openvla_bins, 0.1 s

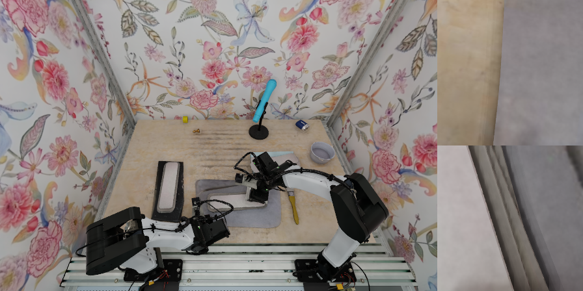R 143 204 893, -35 48 80, 24 -78 57, 64. L -77 301 850, -9 -7 99, 98 -16 8, 39. Camera 863, -1 -64 -77

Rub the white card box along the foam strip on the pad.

135 128 128 128 128 129 148 128 128 128 128 128 128 108
